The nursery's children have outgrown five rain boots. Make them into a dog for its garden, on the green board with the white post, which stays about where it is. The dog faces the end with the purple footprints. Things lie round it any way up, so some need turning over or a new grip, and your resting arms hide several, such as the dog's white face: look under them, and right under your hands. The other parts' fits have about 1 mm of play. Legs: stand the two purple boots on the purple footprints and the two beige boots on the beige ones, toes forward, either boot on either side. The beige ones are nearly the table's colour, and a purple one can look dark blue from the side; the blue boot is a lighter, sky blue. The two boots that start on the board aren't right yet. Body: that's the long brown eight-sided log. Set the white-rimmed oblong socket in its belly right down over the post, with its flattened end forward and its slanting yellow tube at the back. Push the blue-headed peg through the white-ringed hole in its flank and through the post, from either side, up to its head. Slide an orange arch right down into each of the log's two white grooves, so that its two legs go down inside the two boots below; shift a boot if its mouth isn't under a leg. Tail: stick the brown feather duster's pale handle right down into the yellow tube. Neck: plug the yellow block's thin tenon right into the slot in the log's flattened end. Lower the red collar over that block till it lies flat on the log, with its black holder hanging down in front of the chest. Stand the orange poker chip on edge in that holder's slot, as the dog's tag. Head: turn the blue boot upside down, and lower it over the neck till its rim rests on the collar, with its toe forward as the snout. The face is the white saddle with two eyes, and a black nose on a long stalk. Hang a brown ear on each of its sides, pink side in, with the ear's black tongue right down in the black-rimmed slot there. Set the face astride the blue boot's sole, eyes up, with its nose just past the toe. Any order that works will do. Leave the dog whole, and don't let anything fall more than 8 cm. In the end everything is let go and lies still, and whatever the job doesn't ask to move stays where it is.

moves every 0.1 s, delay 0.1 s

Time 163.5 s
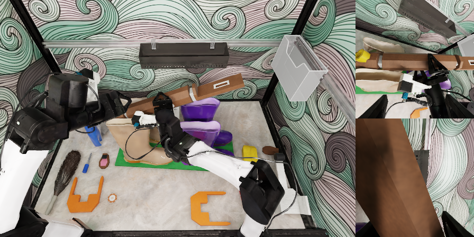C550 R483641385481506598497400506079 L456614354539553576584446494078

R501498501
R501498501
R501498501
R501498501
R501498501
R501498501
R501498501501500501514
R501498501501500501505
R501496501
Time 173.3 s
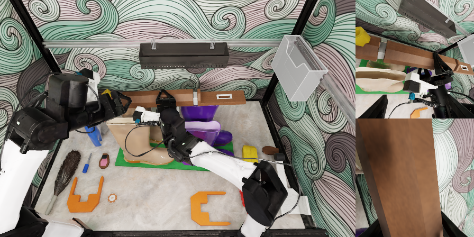C550 R484636385480498598509400500067 L456614354539553576584446494078

R510480497503501508490
R510481497503501508490
R509483497503501507490
R506488497502501505490
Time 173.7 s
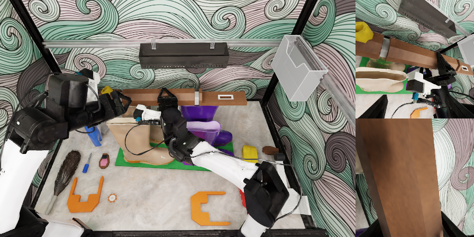C550 R486633385480496598513401498067 L456614354539553576584446494078

R502495499
R499503501
R498506501
R498505501
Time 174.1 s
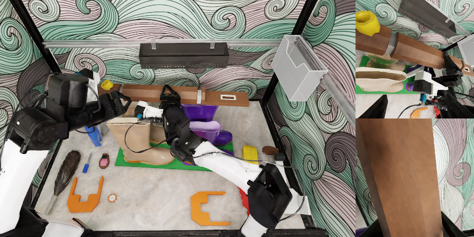C550 R488629384481493598518402496067 L456614354539553576584446494078

R498506501
R498505501
R498505501
R497505501
R498505501
R498505501
R498504501
R498504501
R498503501
R498502501
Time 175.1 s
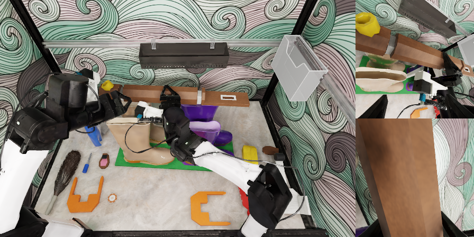C550 R488630384482493598517402497067 L456614354539553576584446494078

R498502501
R499506502
R499509503499500498490
R500510502
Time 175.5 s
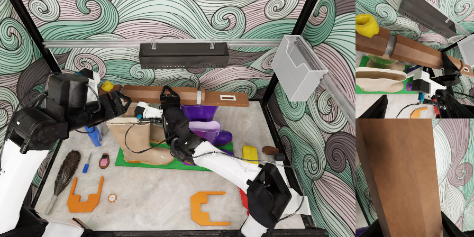C550 R487631384482494598517401497067 L456614354539553576584446494078

R499511501
R500510500
R500508500
R500505500
